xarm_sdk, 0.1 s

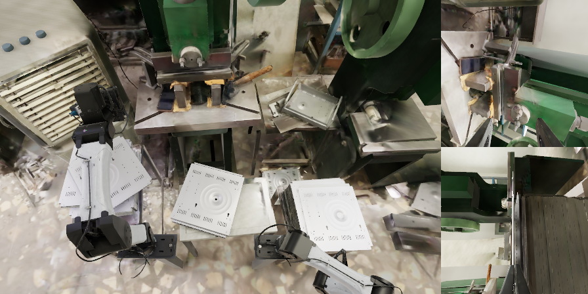R 8 -557 -187, 83 -56 -4, -5 1 -100, 2. L 413 329 361, 91 9 -40, 39 9 92, 47. Camera -136 -17 966, 51 0 -86, 1 -100 0
right.set_servo_cartesian([8.2, -556.6, -186.6, -92.4, -1.3, -124.1])
right.set_gripper_position(21)
left.set_servo_cartesian([413.1, 328.9, 361.5, 113.5, 2.8, 97.1])
left.set_gripper_position(419)

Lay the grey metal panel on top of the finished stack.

right.set_servo_cartesian([20.7, -538.4, -195.7, -91.8, 0.6, -123.2])
right.set_gripper_position(0)
left.set_gripper_position(425)
